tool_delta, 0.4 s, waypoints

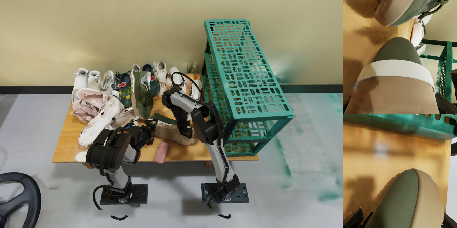R 98 897 455, 40 87 -27, 7 -33 -94, 93. L -81 893 471, 48 39 79, 18 -92 34, 93. Camera 953, 1 85 53, 100 -1 0

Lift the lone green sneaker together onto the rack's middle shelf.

R499498500502500499500 L500500500500500500500
